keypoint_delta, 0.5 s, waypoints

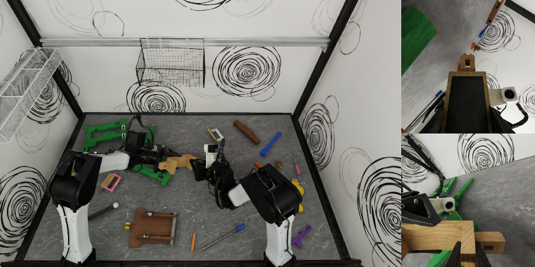R -19 802 516, -65 23 73, 72 50 48, 14. L -89 797 515, 95 30 5, 23 -82 52, 52. Camera 897, 1 77 64, 100 -1 0

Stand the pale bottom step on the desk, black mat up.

R500503499493493497511505508 L500500500491532478509467520
